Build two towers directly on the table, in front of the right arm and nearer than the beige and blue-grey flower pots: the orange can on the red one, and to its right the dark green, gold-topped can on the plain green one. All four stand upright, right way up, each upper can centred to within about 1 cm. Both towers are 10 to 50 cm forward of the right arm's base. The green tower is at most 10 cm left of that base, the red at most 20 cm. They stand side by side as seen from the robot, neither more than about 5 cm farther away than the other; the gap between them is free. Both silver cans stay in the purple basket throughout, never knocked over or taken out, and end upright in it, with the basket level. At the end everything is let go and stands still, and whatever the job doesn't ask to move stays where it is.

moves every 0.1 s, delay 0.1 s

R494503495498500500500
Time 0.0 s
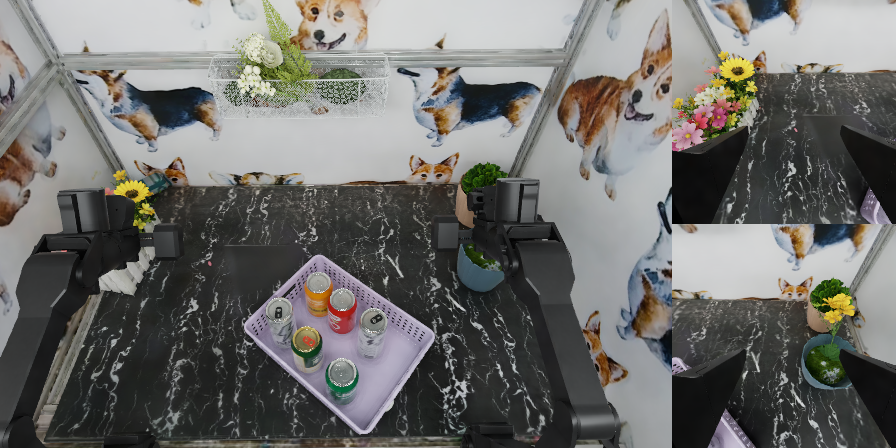C550 R564646375498563578600500503087 L409647372497562578600501503087

R488506490497500500500
R478510481494500500500
R472513475492500501500
R465517470490500501500
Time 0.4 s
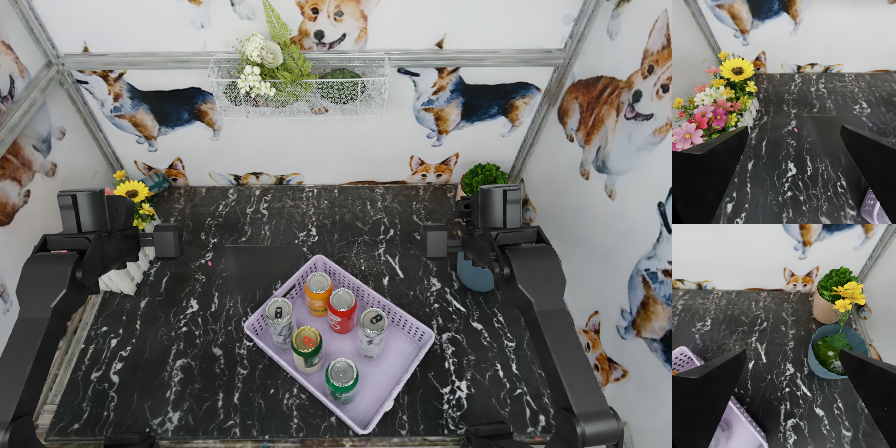C550 R555650368497569573600500504086 L409647372497562578600501503086

R462519467490500500500
R458521464489500500500
R456522462488500500500
R454521460487499501500
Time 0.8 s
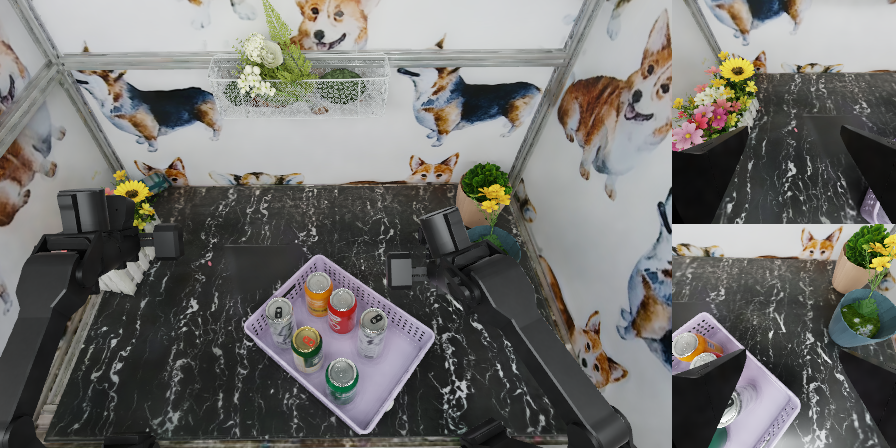C550 R539658354498579561600500504086 L409647372497562578600501503086

R454522460487500500500
R454521460488500500500
R454521460489500500500
R456520462490500501500
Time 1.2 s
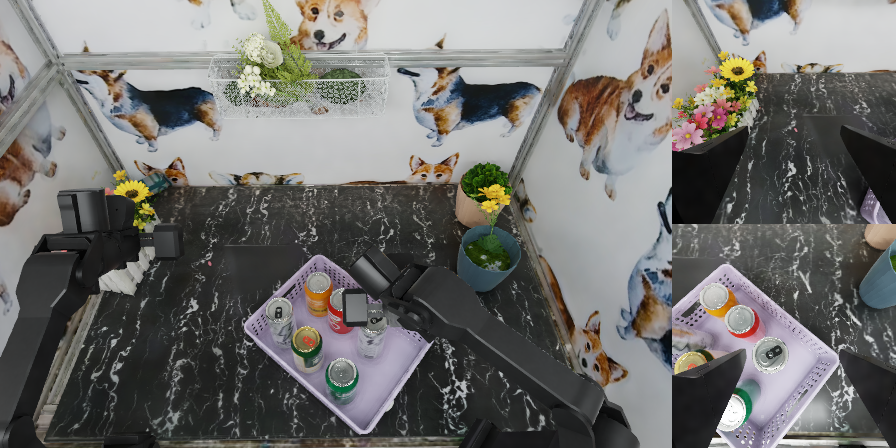C550 R520667338498588547600500504086 L409647372497563578600501503086

R458519464491501501500
R462517468492501500500
R465515470493500500500
R474510478495500501500
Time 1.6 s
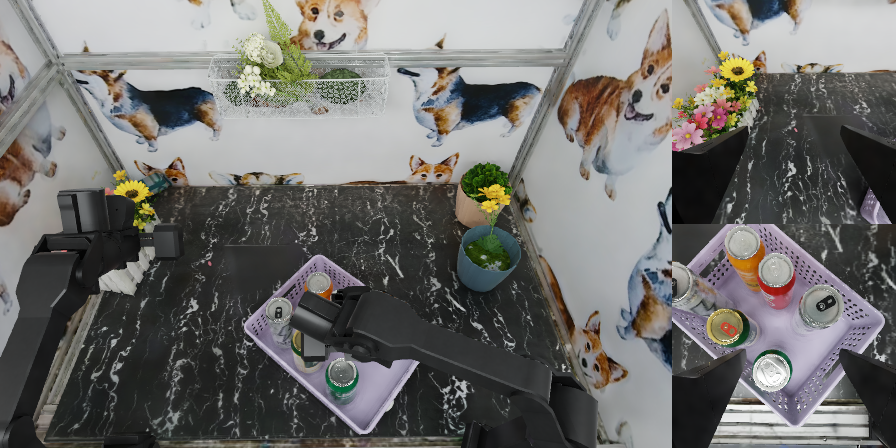C550 R505674325499593537600500503086 L409647372497563578600501503086

R481507484496501501500
R490503493
R496501498
hold
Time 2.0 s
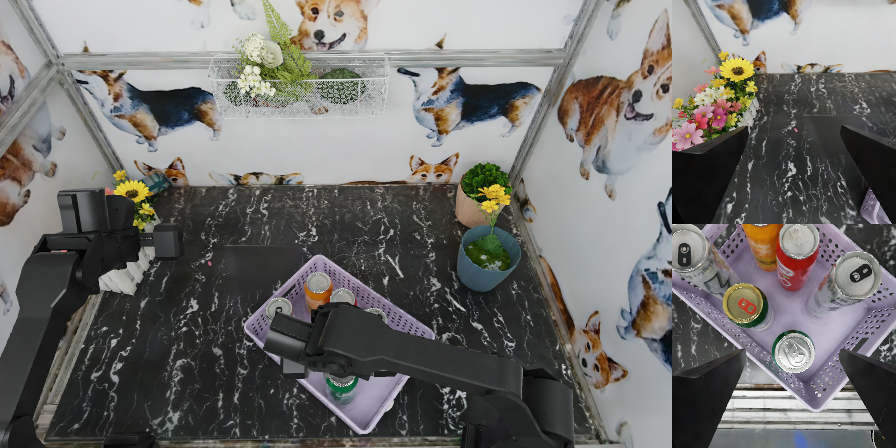C550 R500676321499594534600500503086 L409647372497562578600501503086

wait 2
R502505500500502500500
R503510500500504500500
R503521499500505500500
R503527499500505501500
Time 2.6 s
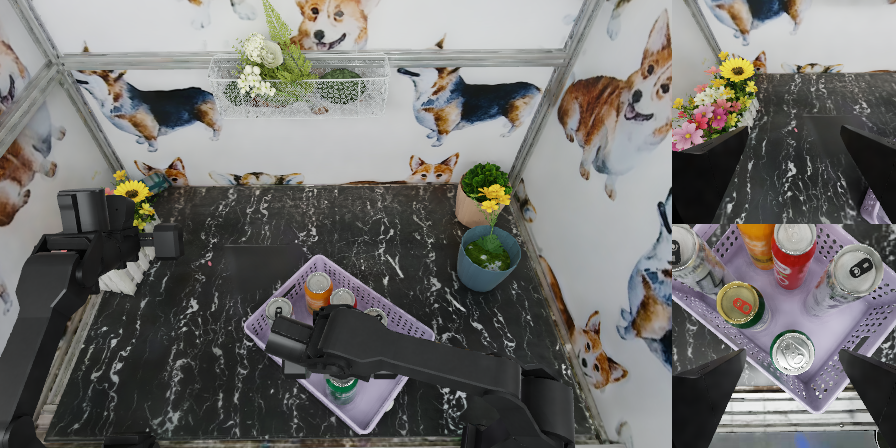C550 R501680320500594534600500499086 L409647372497562578600501503086

R502531500500503500500
R500530500
R499526500
R499524500
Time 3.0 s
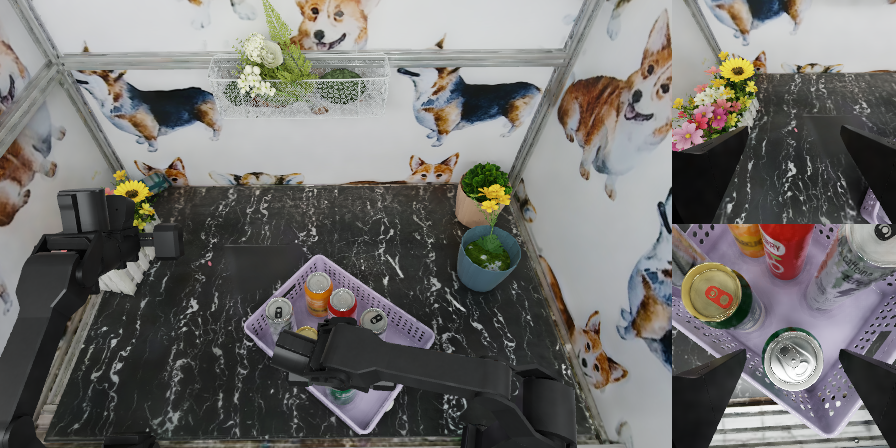C550 R501692320501594534600501496086 L409647372497562578600501503086

R500517500
R500511500
R500505500499500500460
R500501500499500500460
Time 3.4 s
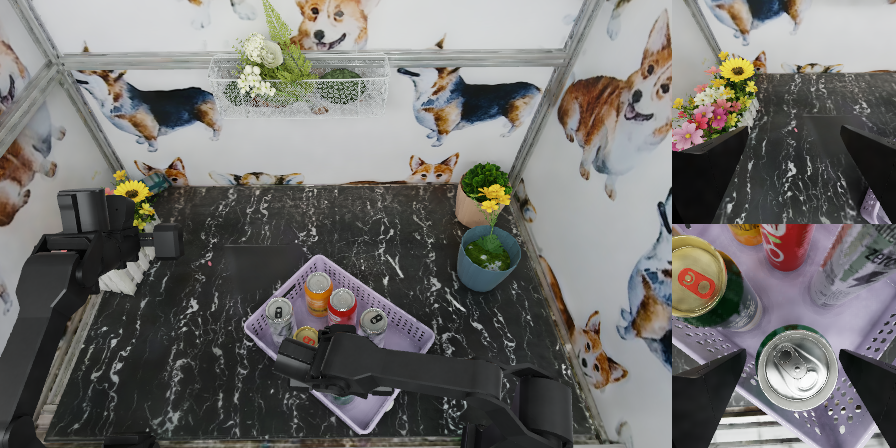C550 R501697320501594533600500496072 L409647372497562578600501503086

R500500500500500500460
R500500500501500500460
R500500500500500500460
R500500500500500500460
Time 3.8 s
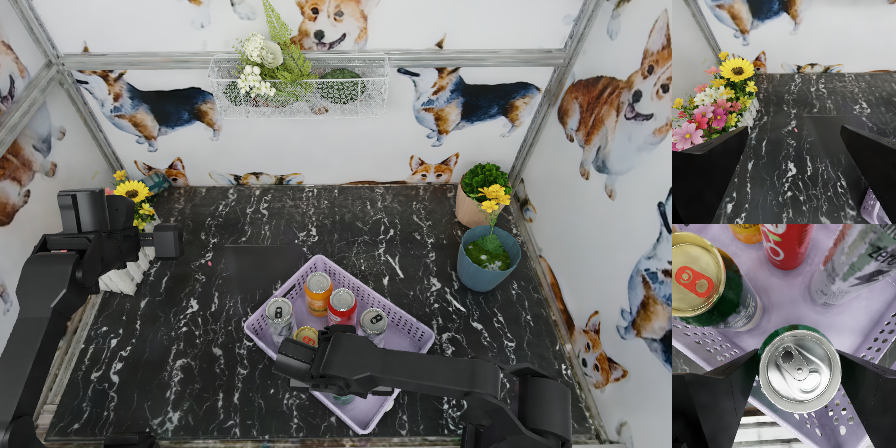C550 R501697320501594533600500496061 L409647372497562578600501503086

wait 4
R500491500
R500483500
R500470500
R501461500
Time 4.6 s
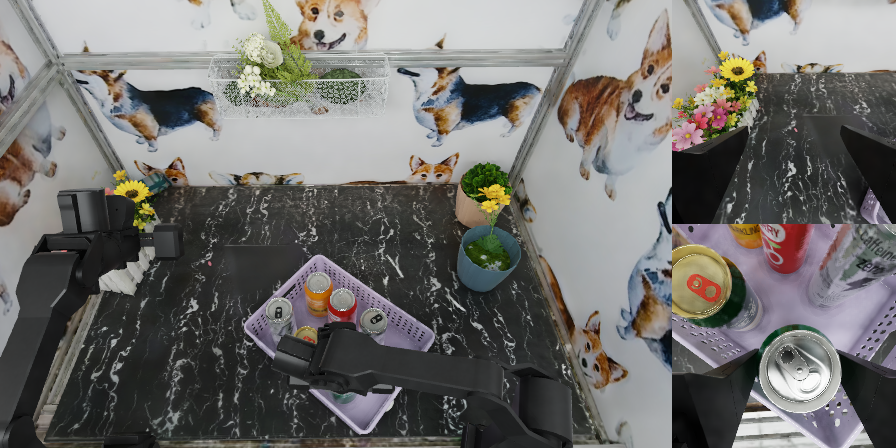C550 R501692320502594533600500496061 L409647372497563578600501503086

R503457501
R506458501500501501490
R515463502
R523467502500502500490
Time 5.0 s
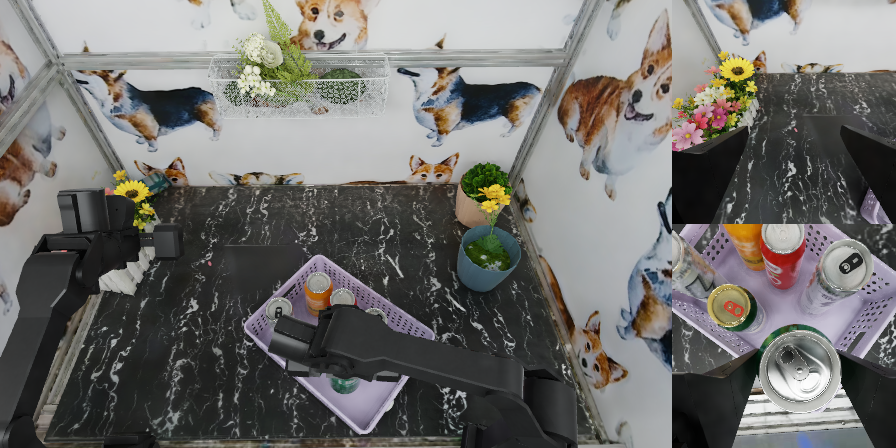C550 R504675321501594533600501494061 L409647372497563578600501503086

R535476505
R544482508500502499490
R553490512500503499490
R557494514500503500490
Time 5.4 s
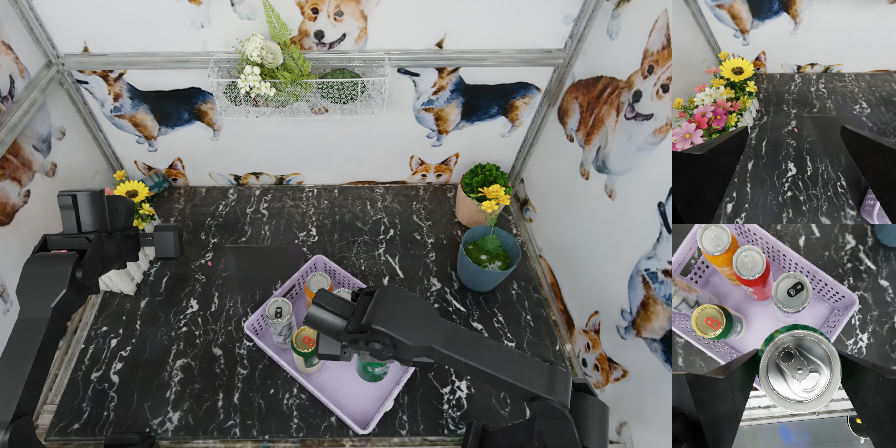C550 R521667324503594533600500491061 L409647372497563578600501503086

R558499518501503500490
R558502521
R557507525501503500490
R555510526501503500490
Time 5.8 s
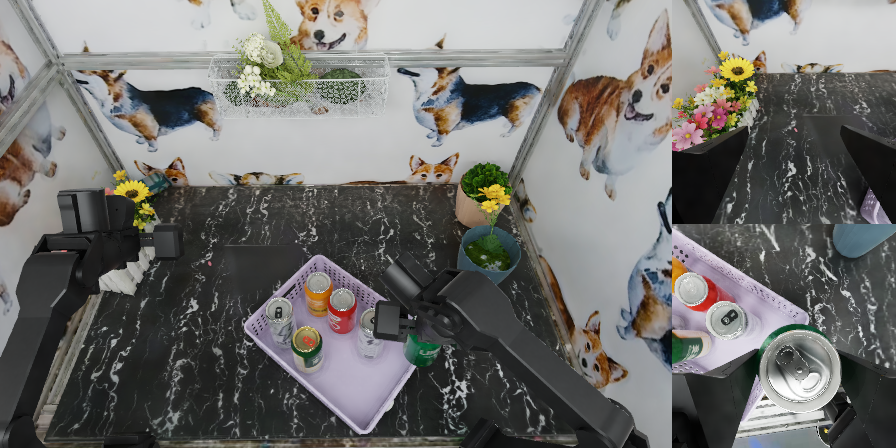C550 R544668332504595532599500487061 L409647372497563578600501503086

R553514528501503500490
R551517529501502499490
R547521529501503499490
R543525529501503500490
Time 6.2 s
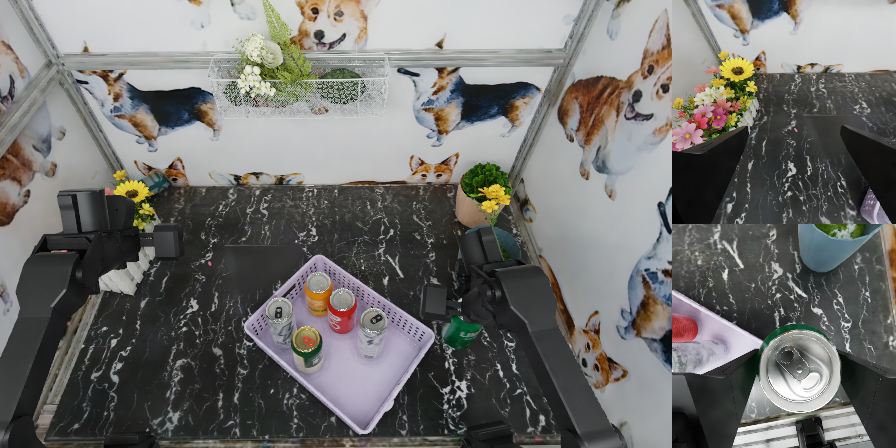C550 R565675343506594532598500482061 L409647372497563578600501503086

R537528528501503500490
R532530527501502500490
R525530523501502500490
R522530520501502500490
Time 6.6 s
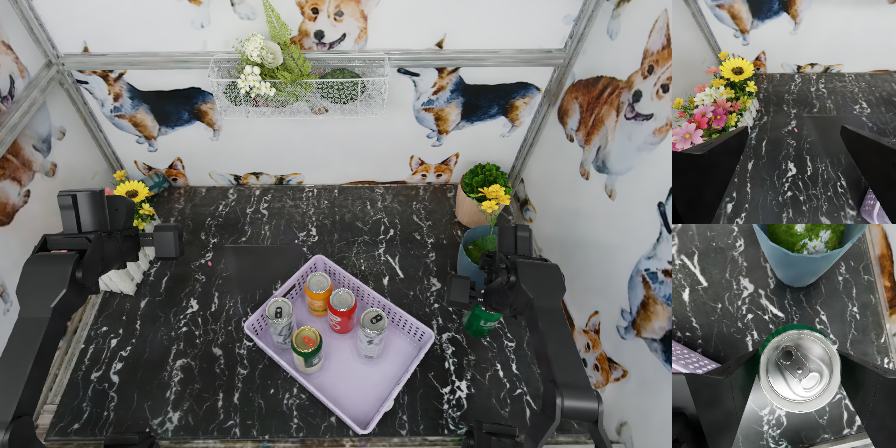C550 R579687353507594533597501478061 L409647372497563578600501503086

R514525514
R509521510500501500490
R503515505
R501510502
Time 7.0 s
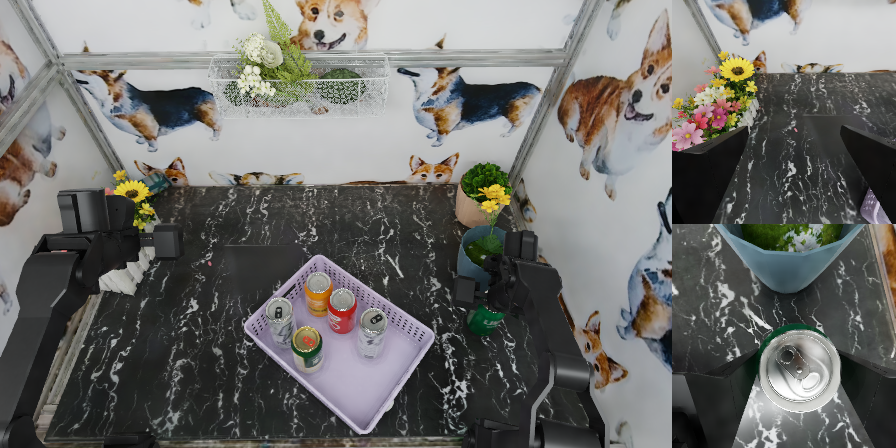C550 R583697357507594533597501477061 L409647372497563578600501503086

R501506501
R501505500
R500505500
R500504499
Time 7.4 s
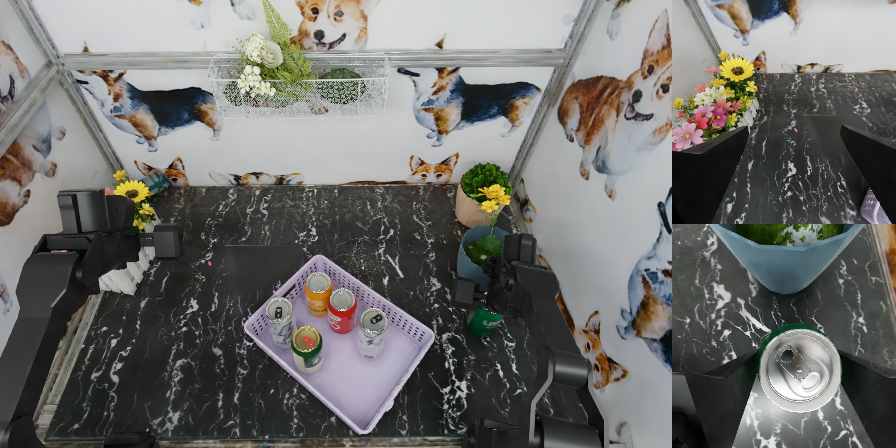C550 R583698357508594534597501476061 L409647372497563578600501503086

R499504499
R499504498
R499504498
R500504498
R499504498
R499504499
R499504498
R499504498
R500503498499500500526
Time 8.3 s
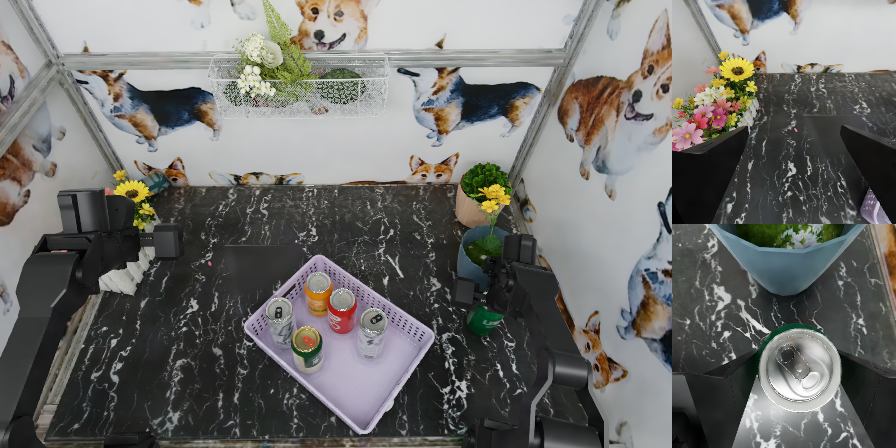C550 R583698358508593535597501476061 L409647372497563578600501503086

R499504498499500500526
R499502499499500500525
R500499501500500500505
R500487500500498500500
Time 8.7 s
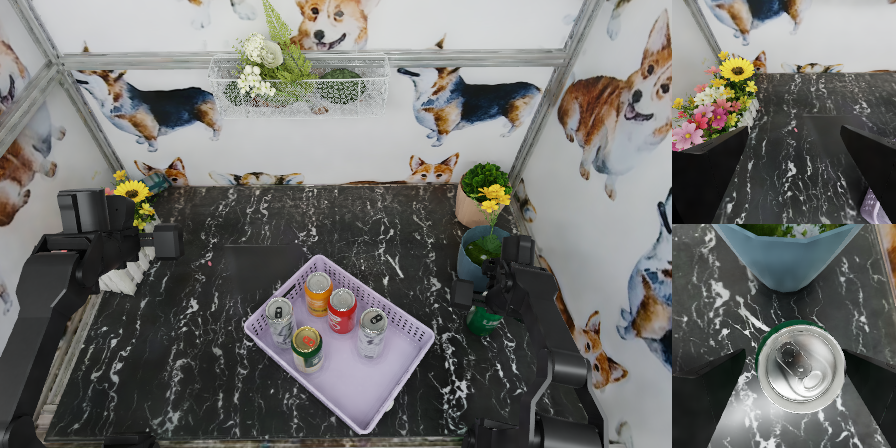C550 R583698357508594534597500477087 L409647372497563578600501503086

R500478499500497500500
R494467499500493500500
R489462498500491500500
R477464498499488500500
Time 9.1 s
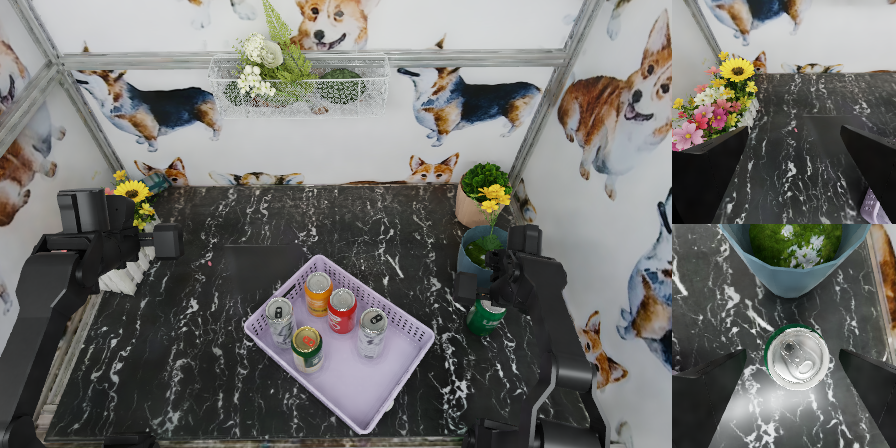C550 R581687357505594533599501484086 L409647372497562578600501503086

R468470498498486500500
R457478499498484500500
R451483500499483500500
R444490500498482500500
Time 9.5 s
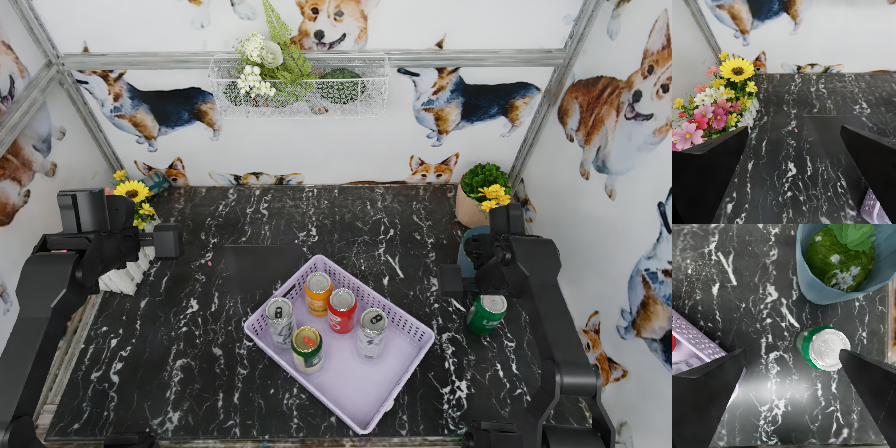C550 R565677357497595531600501507086 L409647372497562578600501503086

R441494500498482500500
R439498500498482500500
R437498501499482500500
R437500501499482500500
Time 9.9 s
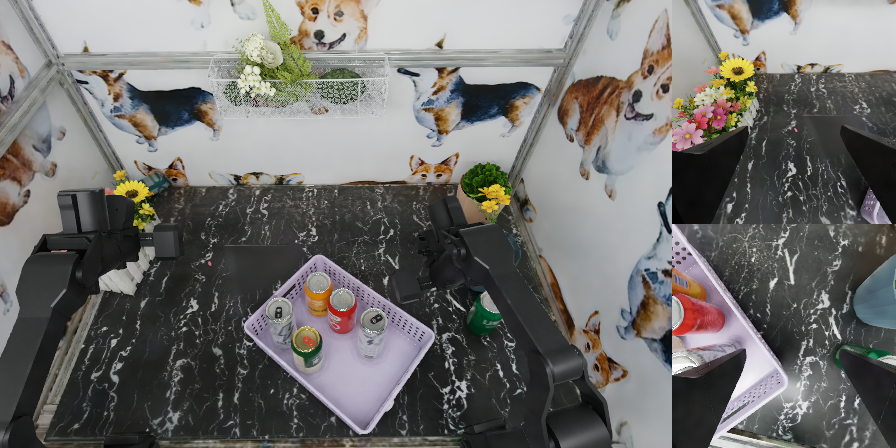C550 R540676357490596527595501532086 L409647372497562578600501503086

R438501501499483499500
R441502501499484499500
R443502501499484500500
R450503502499486500500
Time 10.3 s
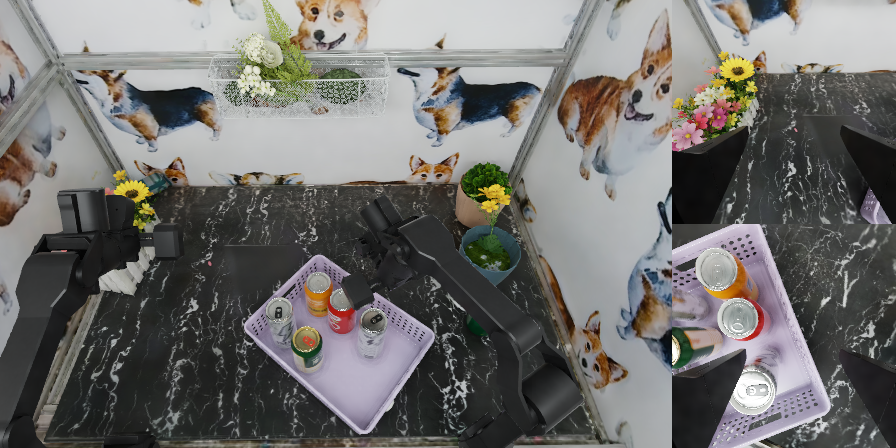C550 R517677358485596523585501552086 L409647372497562578600501503086

R453503501499487499500
R465502501499490499500
R475501500500493500500
R489500501500497500500
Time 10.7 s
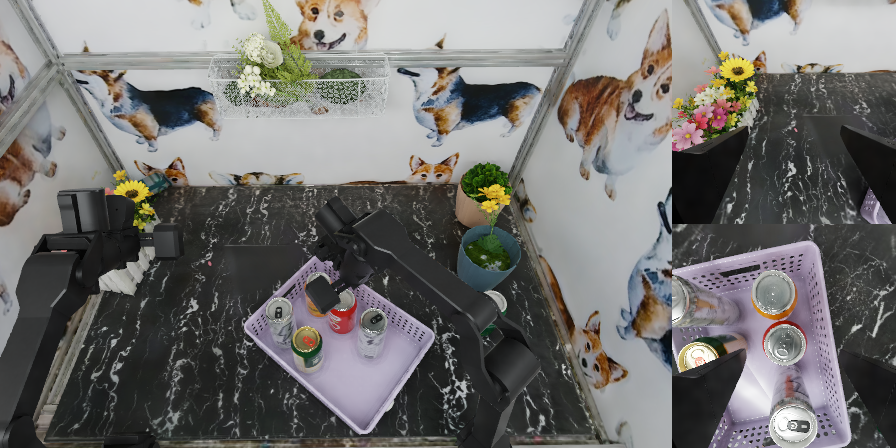C550 R502678359483597519577501564086 L409647372497562578600501503086

R496500501
hold
hold
hold
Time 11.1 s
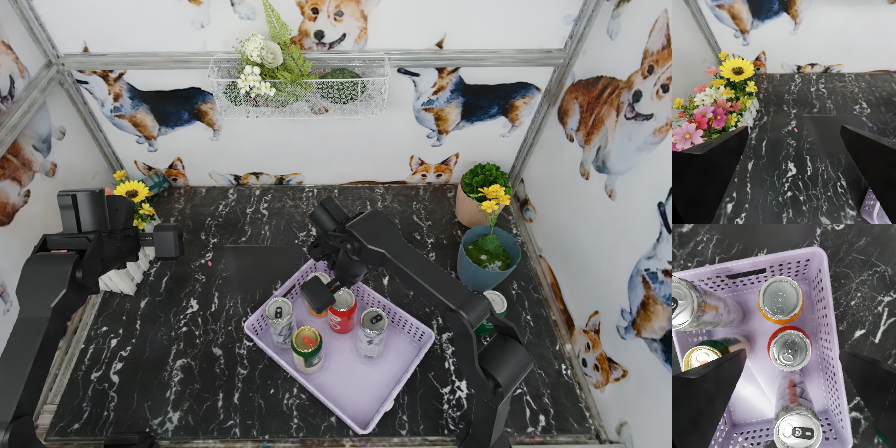C550 R501678359483597519576501565086 L409647372497562578600501503086

hold
R500505500
R500511499
R500519500
R501523501
R501526501
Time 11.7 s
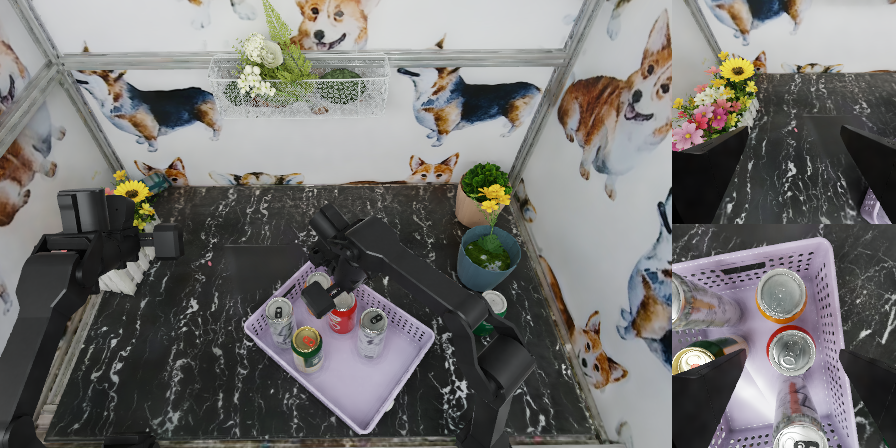C550 R501685358483597519576501565086 L409647372497562578600501503086

R500528501
R499524501
R500520501
R500514501
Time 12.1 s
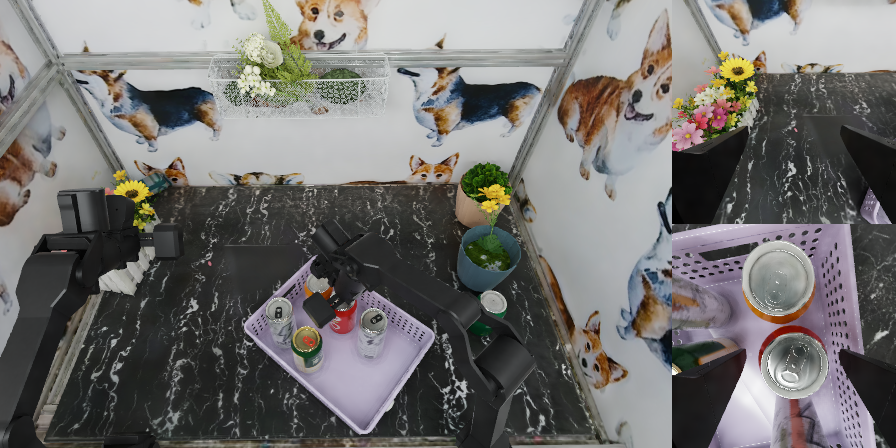C550 R501695359483597519576501565086 L409647372497562578600501503086

R500510500
R501504500500500500460
R500501500500500500460
R500500500500500500460
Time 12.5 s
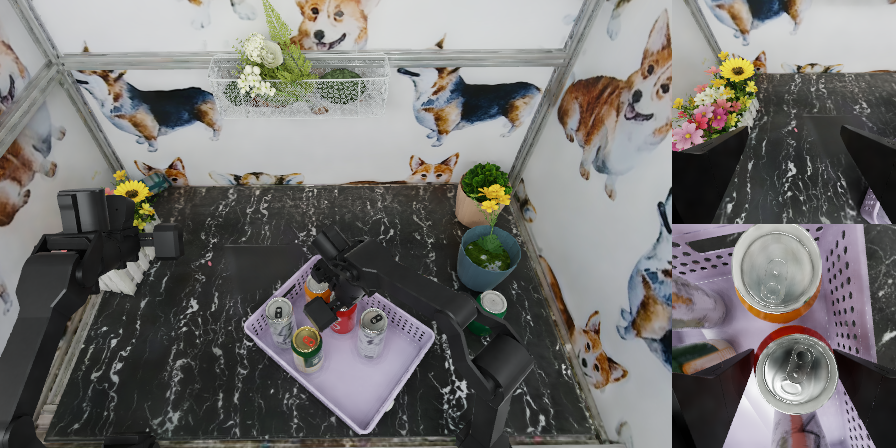C550 R501697358483597519576501565061 L409647372497562578600501503086

R500500500500499500460
R501500500500500500460
R500500500500500500460
hold
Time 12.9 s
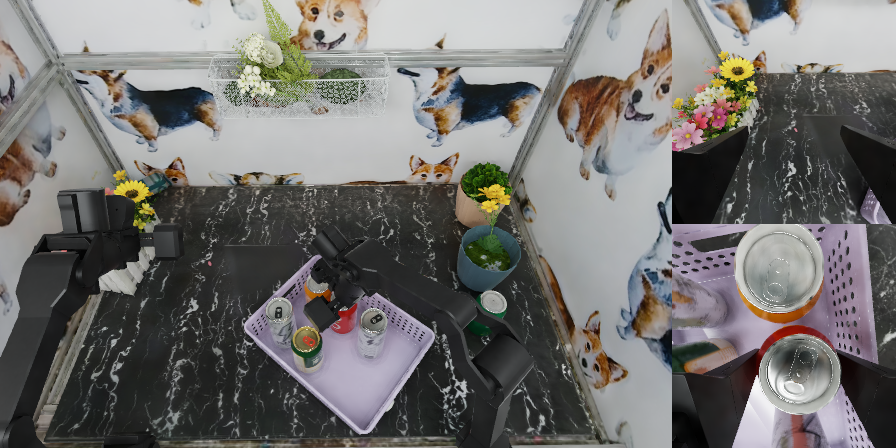C550 R501697358483597518576501565061 L409647372497563578600501503086

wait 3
R501489500500501499490
R501479499499502499490
R503461501500505500490
R506451501500508500490
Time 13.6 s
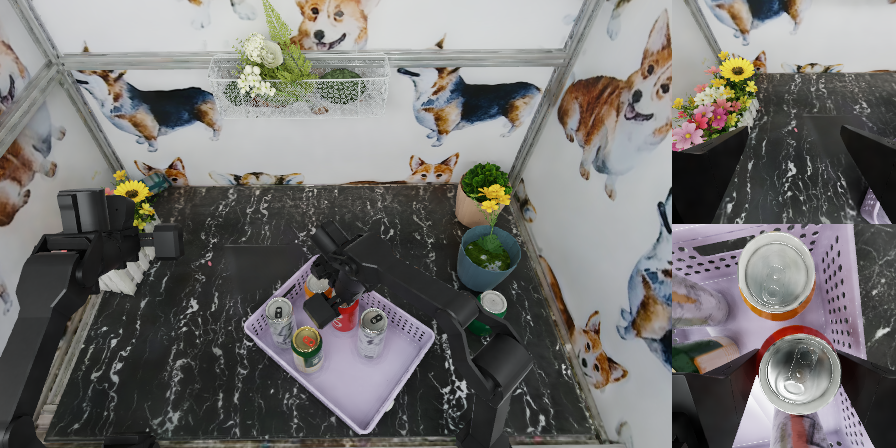C550 R502690358485597517578501563061 L409647372497563578600501503086

R511449504500511501490
R516452507501514501490
R522462511501516501490
R526469513502518502490
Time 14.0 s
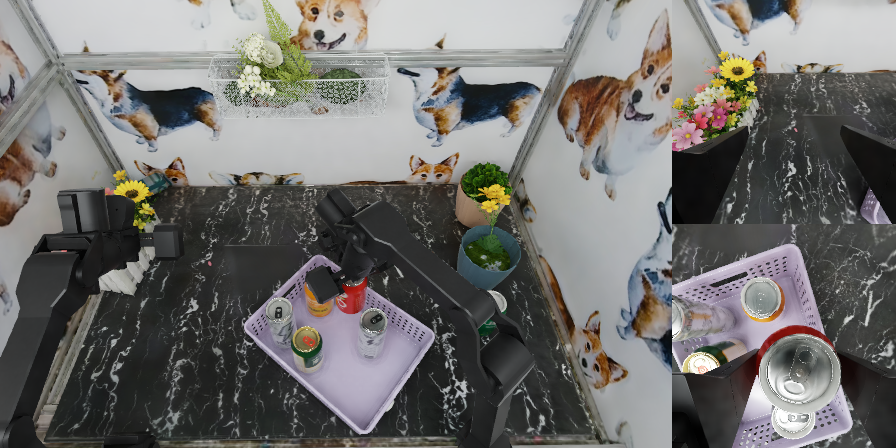C550 R507671361488597521588501548061 L409647372497563578600501503086

R533480513502519502490
R538489513502520501490
R543500510500521501490
R546506508500521500490
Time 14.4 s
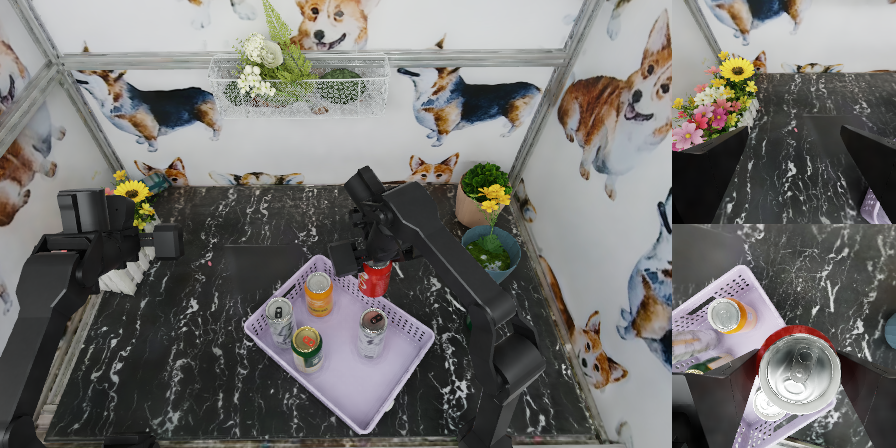C550 R522667366493597525598501522061 L409647372497563578600501503086

R547513504500522500490
R545517503500522500490
R542523499500522501490
R539527495500521501490
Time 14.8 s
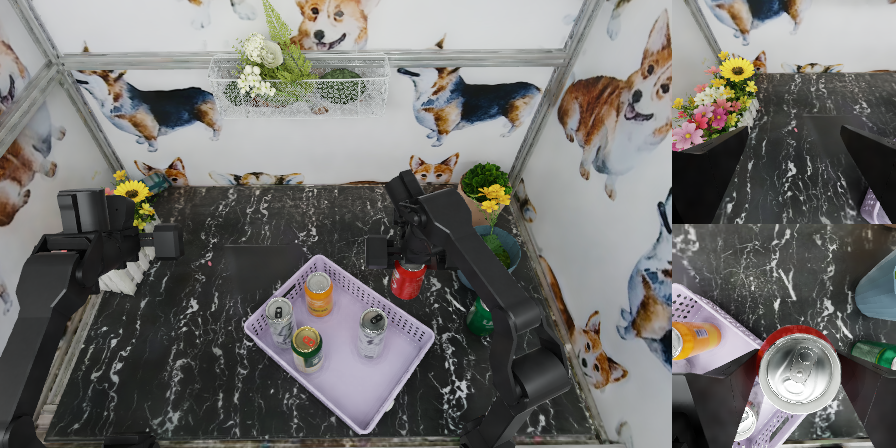C550 R541674367502597525600501491061 L409647372497563578600501503086

R534531490500520500490
R530533487500520500490
R523534486500517500490
R518534486500516500490
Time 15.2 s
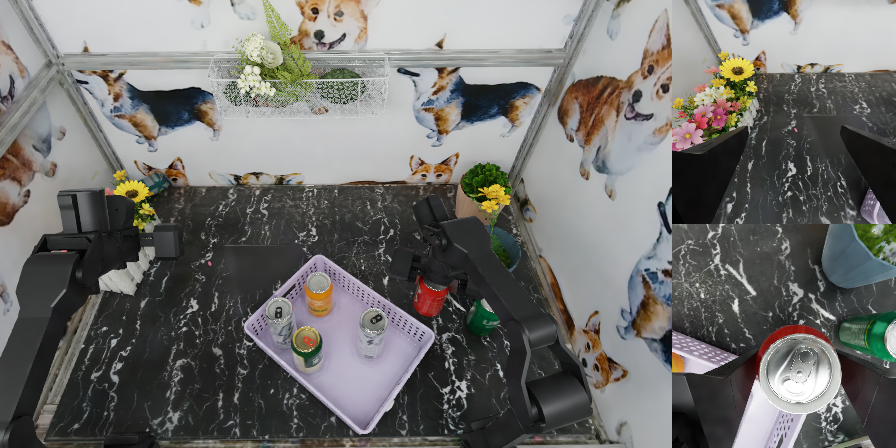C550 R553687362508597523593501464061 L409647372497563578600501503086

R512527489500511500490
R507522492500508501490
R503513497501504501490
R501508499
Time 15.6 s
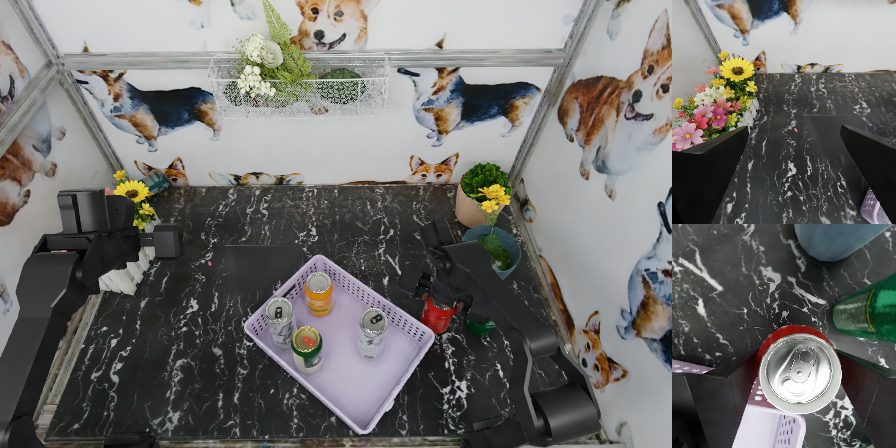C550 R556697358511597522588500453061 L409647372497563578600501503086

R500503501
R499503501
hold
R500501500
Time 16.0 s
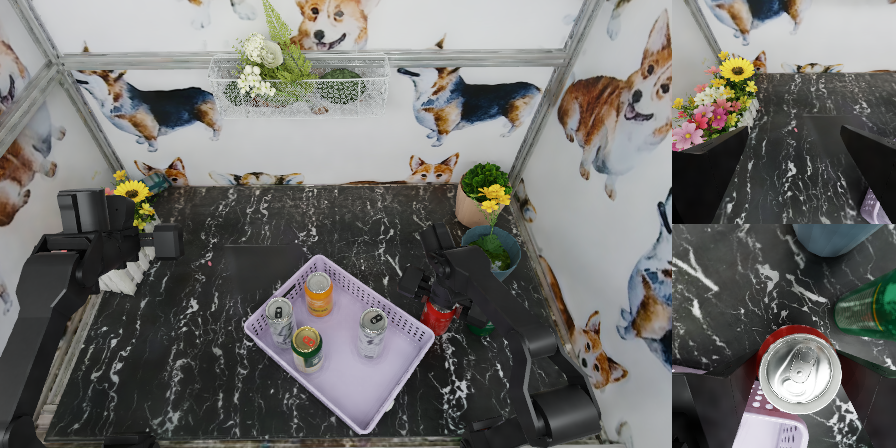C550 R556698358511597523588501453061 L409647372497563578600501503086

hold
hold
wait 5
R500500500500500500527
R500500500500500500527
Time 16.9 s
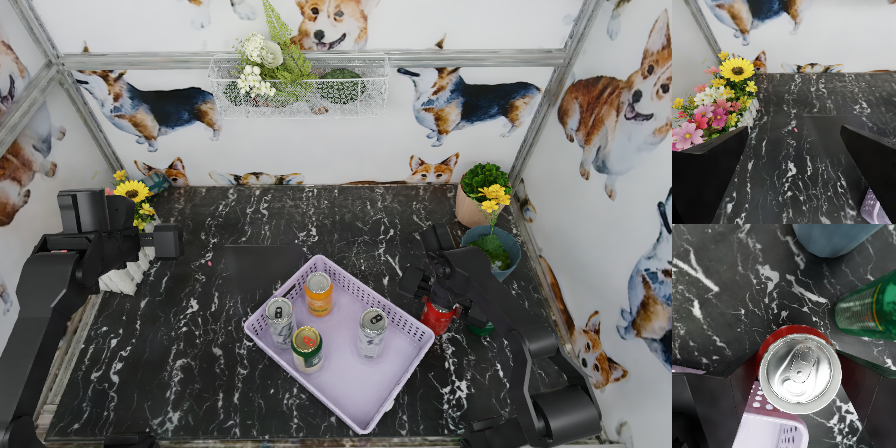C550 R556698358511597523588501453061 L409647372497563578600501503086

R500500500500500500525
R500499500
R499490500
R499482499500499500500
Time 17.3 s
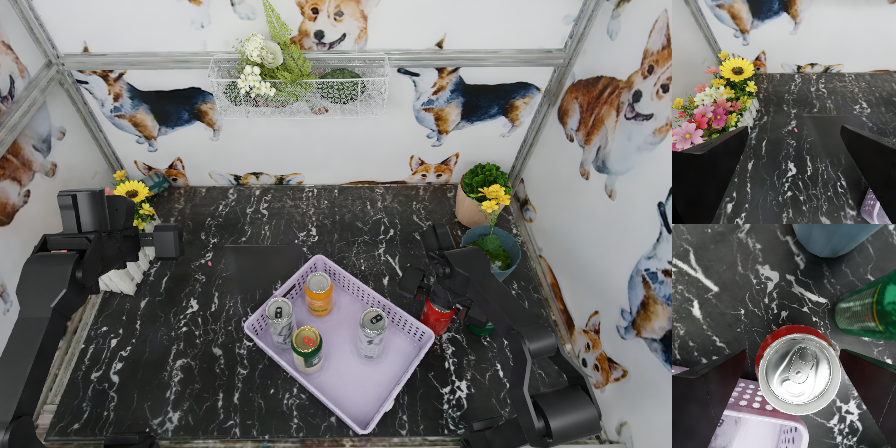C550 R556697358511597523588501453086 L409647372497563578600501503086

R494474494500497500500
R488469490500495500500
R477468487500493499500
R470470484501493499500
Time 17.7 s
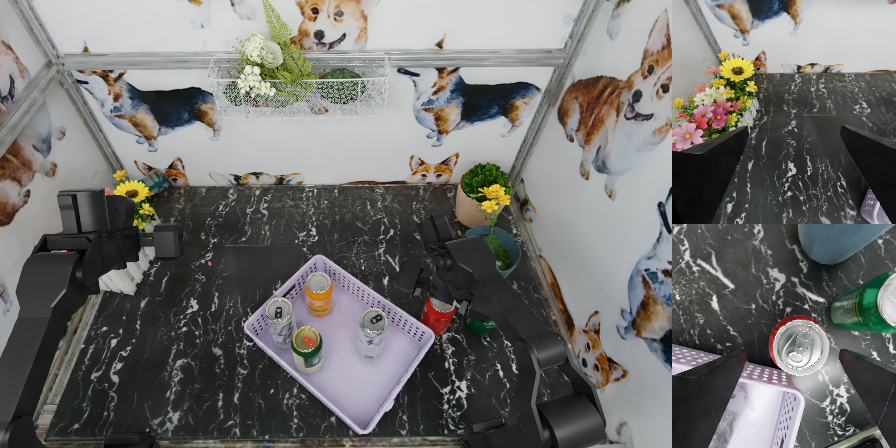C550 R551685355510597523591500459086 L409647372497563578600501503086

R461476484501492500500
R455480485501491500500
R449484486502489500500
R447487485502489500500
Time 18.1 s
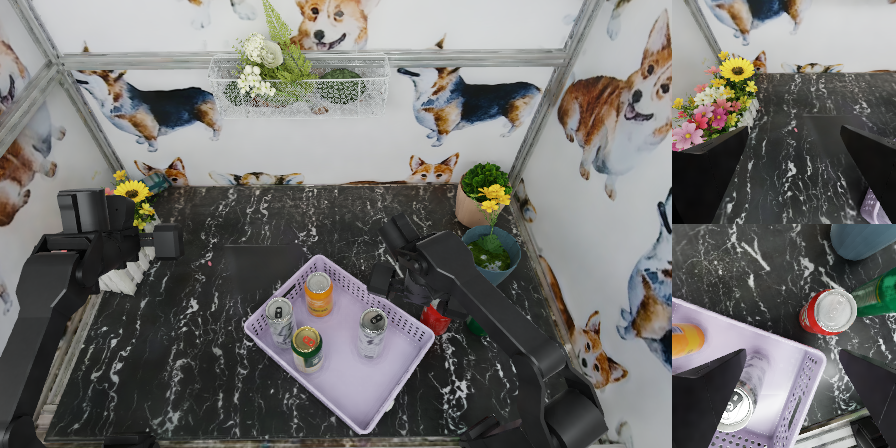C550 R533677349507596527596501471086 L409647372497563578600501503086

R445492485502488500500
R445495485502488499500
R446500486502488499500
R446501487502489500500
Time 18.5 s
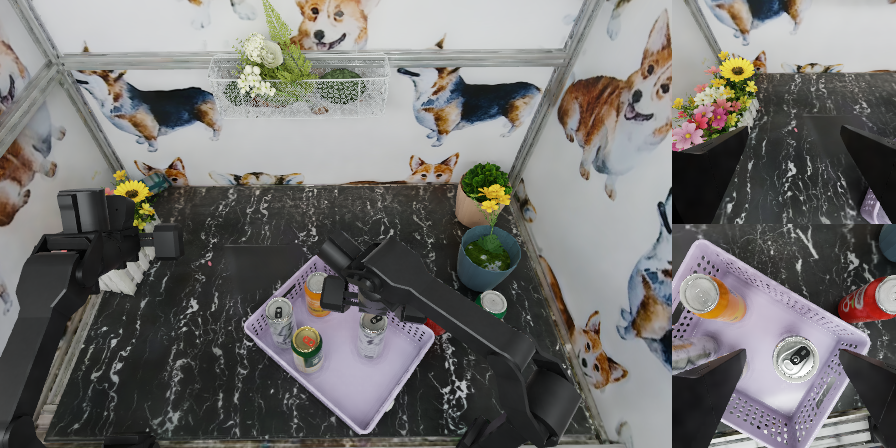C550 R511675344503595531599500488086 L409647372497563578600501503086

R450503488501489500500
R452504488501489500500
R458504490502490500500
R462504491502492500500
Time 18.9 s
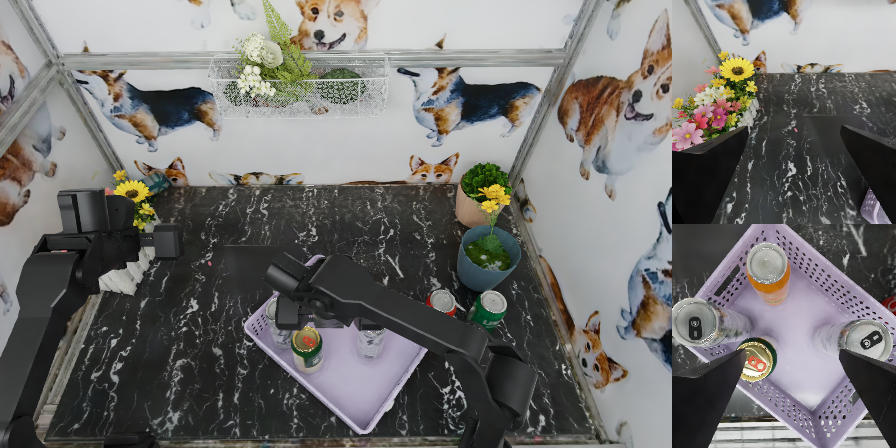C550 R492677339498595532600501503086 L409647372497563578600501503086

R473504493501494500500
R480504495501496500500
R491502498
R497501500
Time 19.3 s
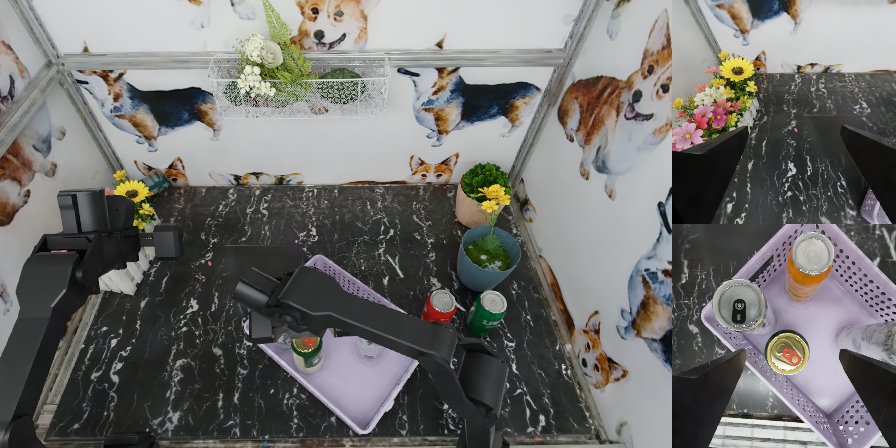C550 R483679337496594534599500510086 L409647372497563578600501503086

hold
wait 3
R500505500
R501511500500502500500
R501519500
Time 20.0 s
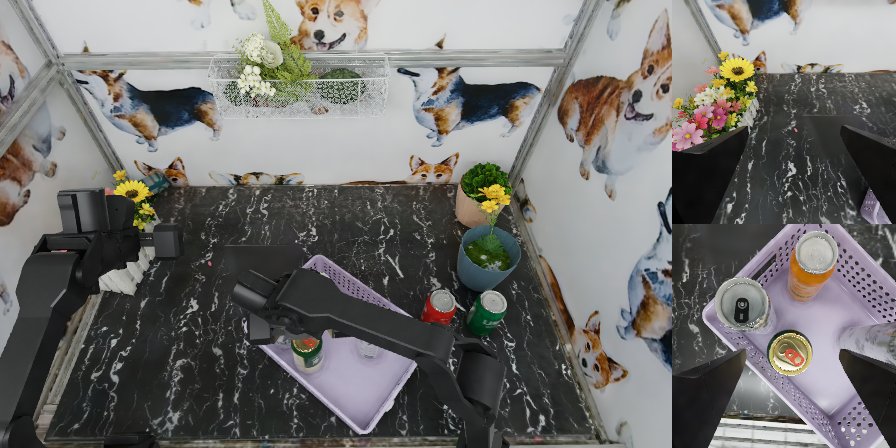C550 R483681337497594534600500509086 L409647372497562578600501503086

R500523500499503500500
R499527500
R499528499
R499525499
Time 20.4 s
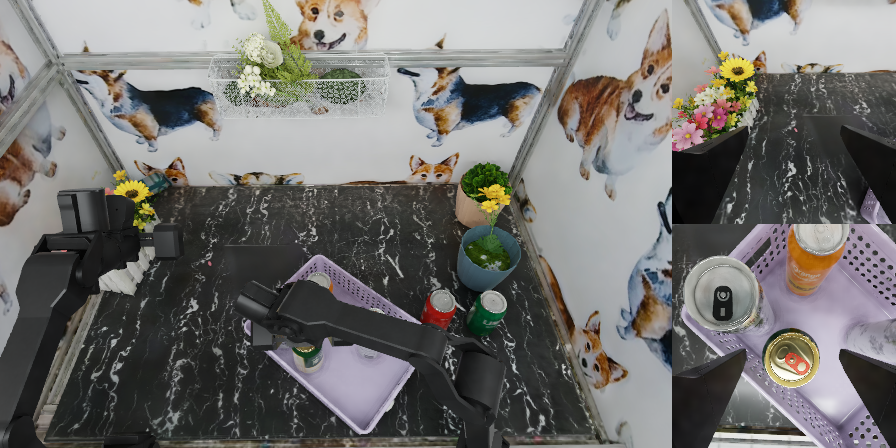C550 R484690337498594533600500506086 L409647372497562578600501503086

R500520500
R499513500
R500510500
R499505499500500500460
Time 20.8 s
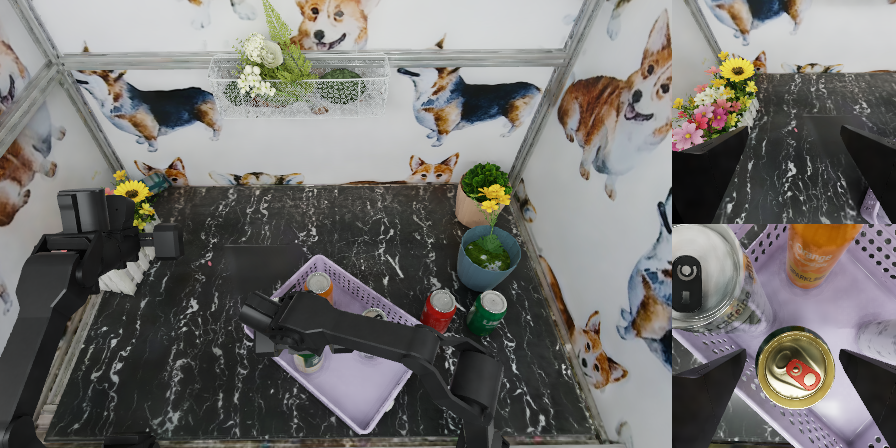C550 R483697337498594533600500506086 L409647372497562578600501503086

R500503499500499500460
R500501499500500500460
R500500499500500500460
R500500500500500500460
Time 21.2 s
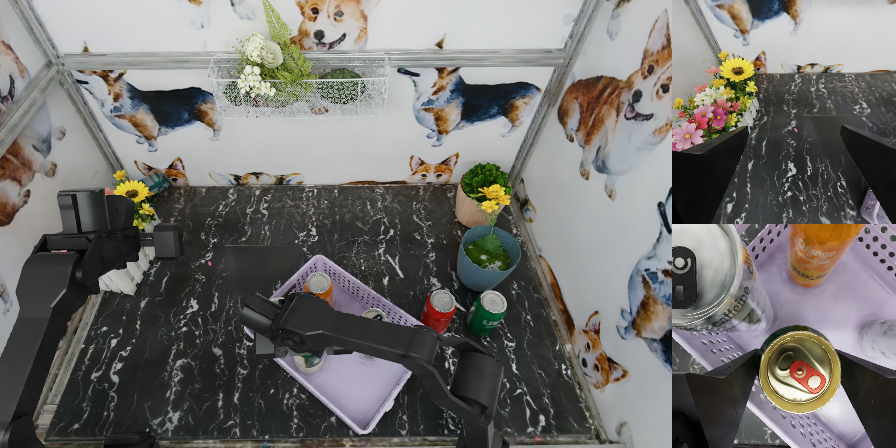C550 R483697337497594534600500507061 L409647372497562578600501503086

R500501500500500500460
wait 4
R500489499
R500478499
R501459500500499501490
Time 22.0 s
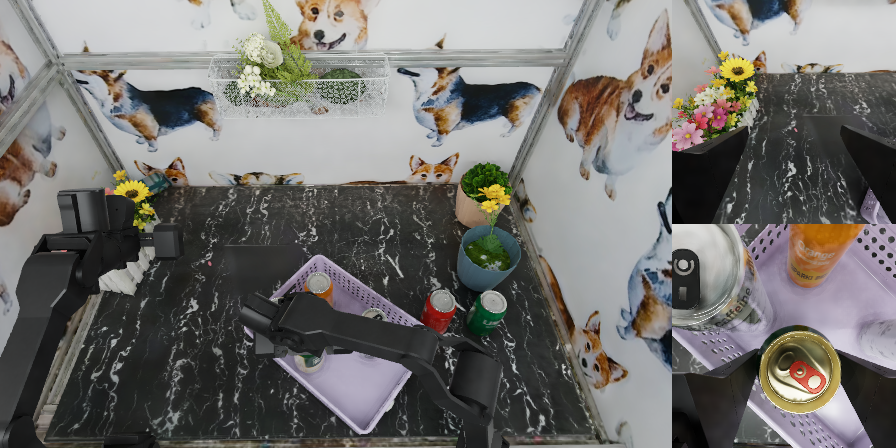C550 R484694337499594533600499507061 L409647372497562578600501503086

R503448500500498501490
R509442499501498502490
R514442499502498502490
R522447501502498503490
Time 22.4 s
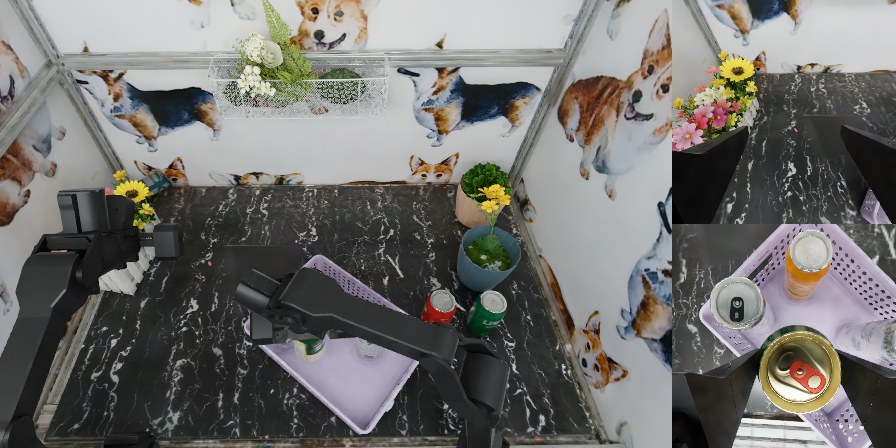C550 R486673336496594533600501509061 L409647372497562578600501503086

R528452503503499503490
R536462506503500503490
R541468507503500503490
R548479508502501502490
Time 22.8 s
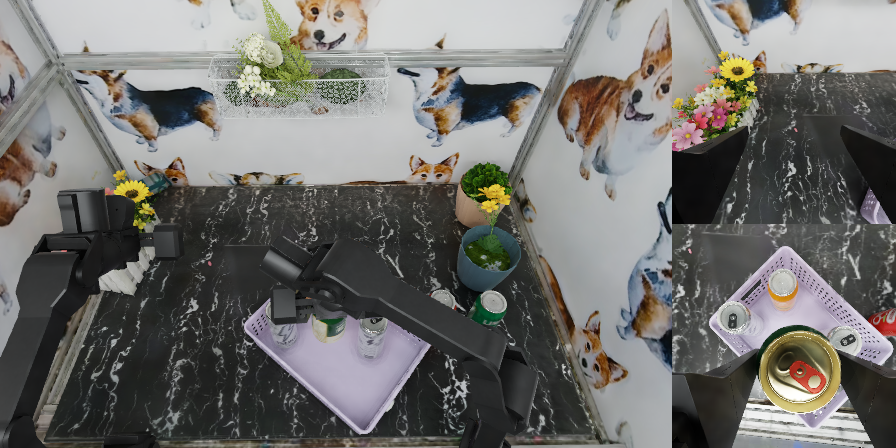C550 R500657339492593537599504510061 L409647372497563578600501503086

R551485507502502501490
R554494508501505499490
R556498508500506498490
R557504507499507498490
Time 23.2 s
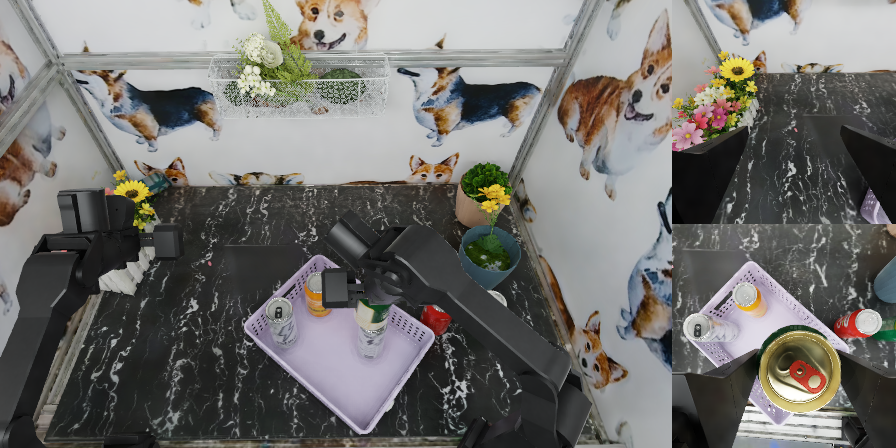C550 R521654342496593537600503504061 L409647372497563578600501503086

R557506507498508498490
R555508507498509498490
R553510506498509498490
R551510506499509499490
